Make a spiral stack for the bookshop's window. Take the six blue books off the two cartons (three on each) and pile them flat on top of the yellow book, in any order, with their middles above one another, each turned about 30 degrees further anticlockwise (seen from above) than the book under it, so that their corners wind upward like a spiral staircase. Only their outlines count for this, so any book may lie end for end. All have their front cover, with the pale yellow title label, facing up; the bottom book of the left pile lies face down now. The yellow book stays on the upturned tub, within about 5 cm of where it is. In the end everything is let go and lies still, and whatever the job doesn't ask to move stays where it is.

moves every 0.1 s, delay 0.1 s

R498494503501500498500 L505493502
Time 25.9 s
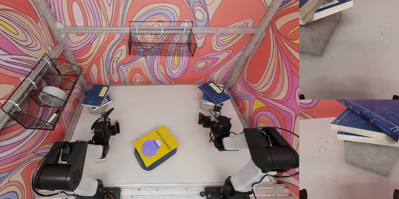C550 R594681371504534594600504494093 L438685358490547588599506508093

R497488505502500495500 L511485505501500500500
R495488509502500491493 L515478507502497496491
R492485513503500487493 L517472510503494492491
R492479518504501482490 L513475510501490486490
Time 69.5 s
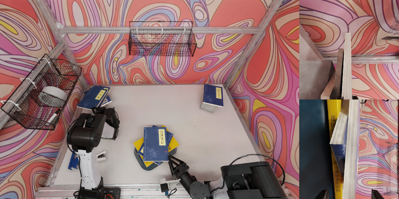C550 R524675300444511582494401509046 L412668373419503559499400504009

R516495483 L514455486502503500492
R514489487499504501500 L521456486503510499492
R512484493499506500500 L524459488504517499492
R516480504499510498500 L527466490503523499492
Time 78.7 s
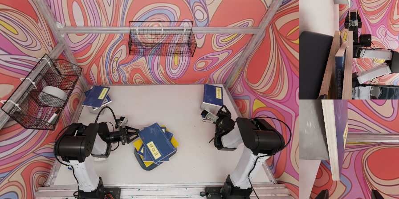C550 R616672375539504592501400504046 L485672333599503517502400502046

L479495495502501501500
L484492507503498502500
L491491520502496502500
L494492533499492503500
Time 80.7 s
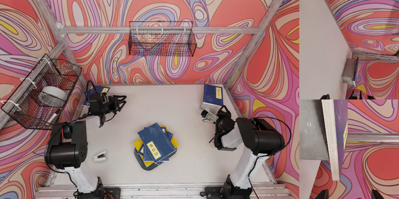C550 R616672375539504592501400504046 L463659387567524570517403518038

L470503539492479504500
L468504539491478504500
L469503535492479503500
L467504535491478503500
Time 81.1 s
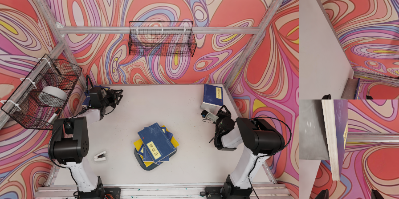C550 R616672375539504592501400504046 L457659397554530578517405525038

L465506535490477503500
L467506531491480503500
L465508531491479503495
L463510531489478502495
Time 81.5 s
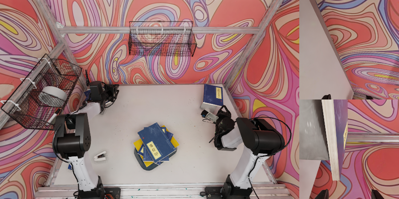C550 R616672375539504592501400504046 L449658408537537585514407534036

L466509528490480502500
L465511527489479502500
L463513527488478502500
L469512522489482502500
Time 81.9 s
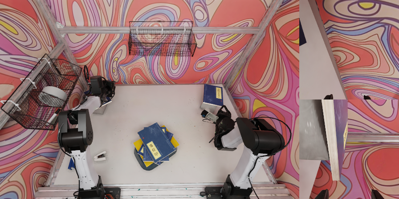C550 R616672375539504592501400504046 L441659418522544587509410543033

L470516521488482502500
L469519519487482501500
L470520522487482501500
L472522519486484501500
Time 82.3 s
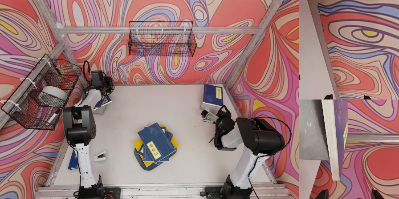C550 R616672375539504592501400504046 L434661427510551586504414551033

L478520509488487501500
L481520506489489501500
L483519504489490500500
L485515506492492500500
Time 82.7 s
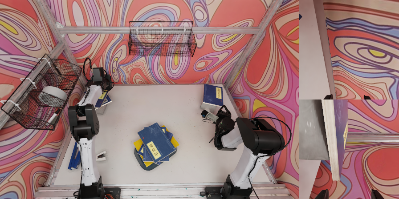C550 R616672375539504592501400504046 L430665432503557582500418557033

L486515504492493501500
L487516501492493501500
L489512501494494501500
L490512499494494501500
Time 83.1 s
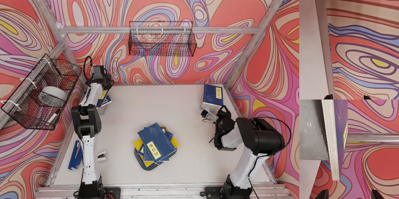C550 R616672375539504592501400504046 L428667435501561580498421561033

L491510499495495501500
L491510499496495501500
L492511497497496501500
L493514496497496501500
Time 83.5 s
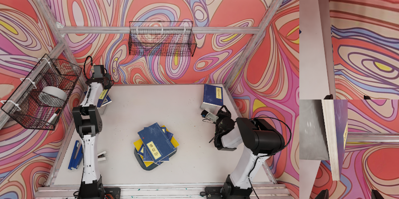C550 R616672375539504592501400504046 L428668435500563578497422563033

L493516496497496501500
L492511497499496501500
L492503499501496501500
L492498500501496502500
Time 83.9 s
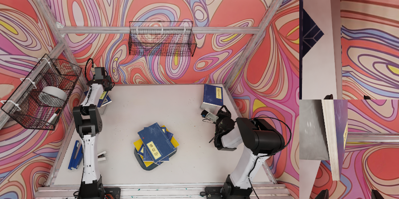C550 R616672375539504592501400504046 L428673434500565576496424565033

L492496498500497501500
L492496498500497501500
L492496498500496501500
L492496498500496501500
L493497498499497501500
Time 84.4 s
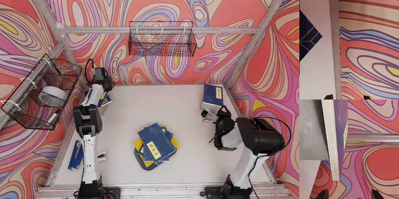C550 R616672375539504592501400504046 L428673434499564577496423564033

L495496498
L496497498
L497497498
L498497498
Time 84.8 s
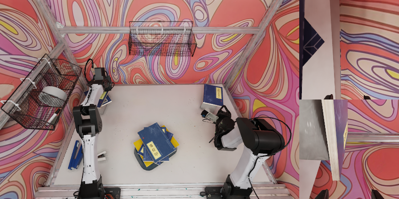C550 R616672375539504592501400504046 L426673434497564576495424564033

L500497499
L501497499
L501497500
L502497501
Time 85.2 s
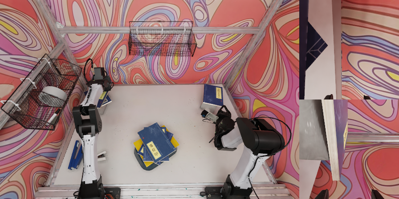C550 R616672375539504592501400504046 L426673434496565576495424565033

L502497501
L502497501
L502497502
L502497502
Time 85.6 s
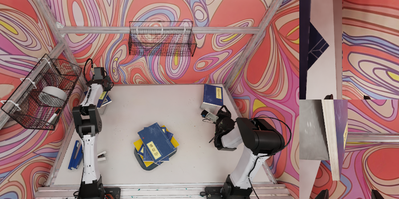C550 R616672375539504592501400504046 L426673433496566575495425566033

L499498497
L497498493501500501500
L496499490
L496499490
L497501495
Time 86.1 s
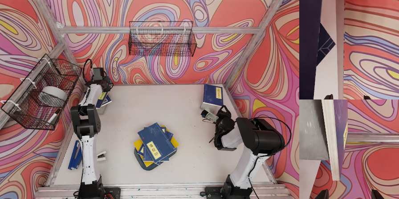C550 R616672375539504592501400504046 L425672430496566575495425566033

L499502498
L500503501
L500503500
L500503500
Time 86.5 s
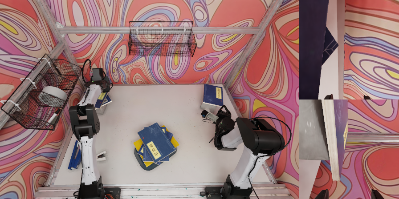C550 R616672375539504592501400504046 L424672430496565575494424565033

L500503500
L499503496
L498503491
L498503487
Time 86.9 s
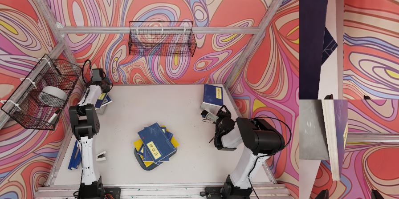C550 R616672375539504592501400504046 L424671429495564577495423564033

L497504486
L497504486
L497505486
L498506486
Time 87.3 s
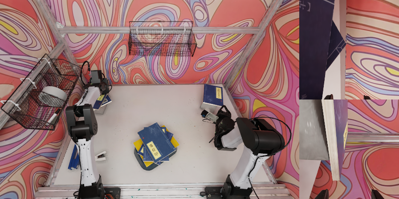C550 R616672375539504592501400504046 L423671425495564577495423564033

L498507485
L499507489
L500508492
L501501497498501499500
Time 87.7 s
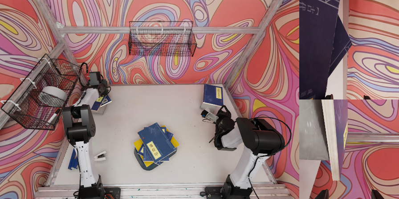C550 R616672375539504592501400504046 L422670422494563577495422563033

L501492499499501499500
L501487499
L501482499
L502476498
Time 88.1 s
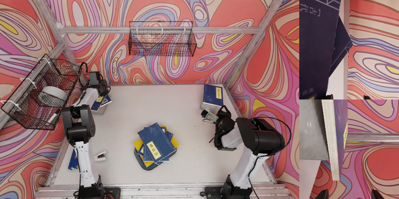C550 R616672375539504592501400504046 L422669421494564576495423564033

L503472497
L507480489503500500500
L510488483505499501500
L509493475509496501500
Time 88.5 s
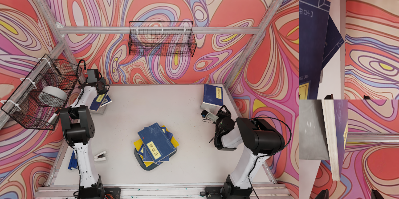C550 R616672375539504592501400504046 L422664419494564576495423564033

L505491475515494501500
L505485473521492502507
L504476473526491502507
L503471486524492502505
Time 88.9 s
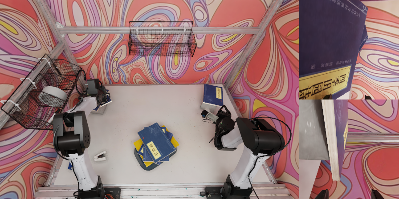C550 R616672375539504592501400504046 L423668404488559580493420559037

L502469487525491503505
L503472482526490504505
L504482478522491503500
L503481475521490503505
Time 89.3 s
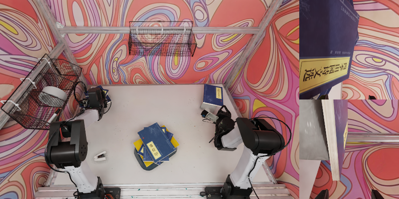C550 R616672375539504592501400504046 L424665393478542588492409542043

L501477474523488504505
L502479470522488504500
L501481468520488504500
L500482466519487503500
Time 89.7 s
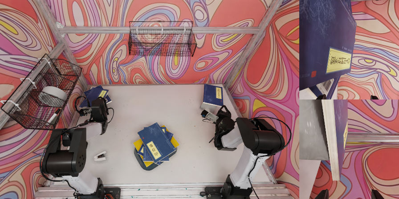C550 R616672375539504592501400504046 L425664382468528590494404527048

L499484462518487503500
L499484474515490502500
L496490476513490502500
L496495477511491501500
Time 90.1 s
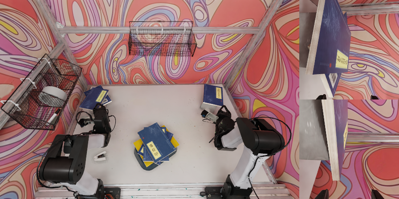C550 R616672375539504592501400504046 L424663371457516589495401516048

L497502473509491502500
L498502478507493501500
L496502488507494501500
L495507495504495501500
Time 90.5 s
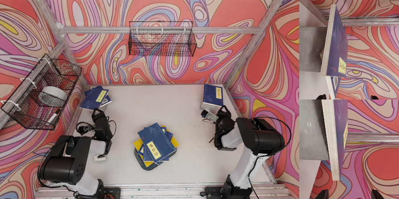C550 R616672375539504592501400504046 L423664363450510586496401509048

L496512499502497501500
L497514500500498501500
L498513500500498501500
L498513500
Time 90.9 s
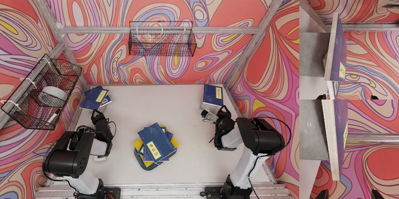C550 R616672375539504592501400504046 L422666362447508585496400507048

L498513500
L498511503500499501500
L498509506
L500508506
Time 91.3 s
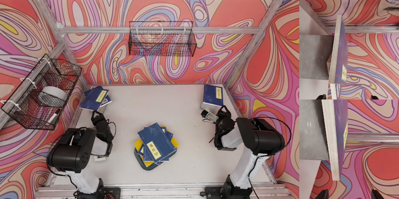C550 R616672375539504592501400504046 L421668362446507584496400506048

L500505506
L501503505
L501504505
L501505504
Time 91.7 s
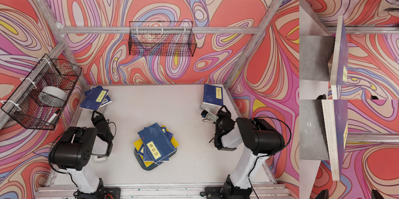C550 R616672375539504592501400504046 L420668362446507584496400505048

L501505504
L501505503
L501503502
L501501501
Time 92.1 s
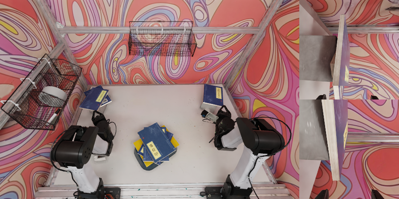C550 R616672375539504592501400504046 L421669363446507584496400506048

hold
hold
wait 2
L501503505501501500500
L501504509
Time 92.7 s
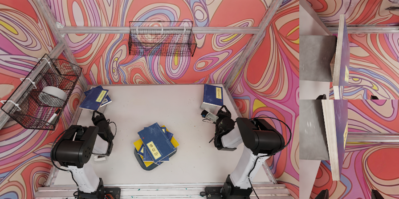C550 R616672375539504592501400504046 L421669363446507584496400506048

L499507513502501501500
L497506515
L492505518503500501500
L489503520504500501500
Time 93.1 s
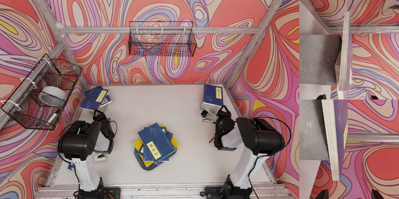C550 R616672375539504592501400504046 L419673368444506583497400505048

L489503519503501501500
L491505516500502501500
L494503511500502501500
L497501508
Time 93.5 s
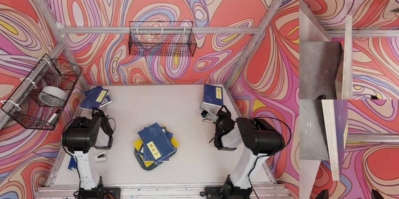C550 R616672375539504592501400504046 L415674373443503582498400502048

L499502505500502500495
L499501504500502500495
L500501503500502500460
L500501502500502500460
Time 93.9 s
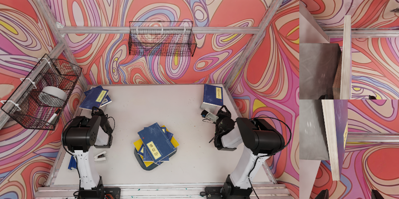C550 R616672375539504592501400504046 L414674375443502582498400502024

L501502501500502500476
L501502501500502500492
L501502501499502500492
L501502501499502500492
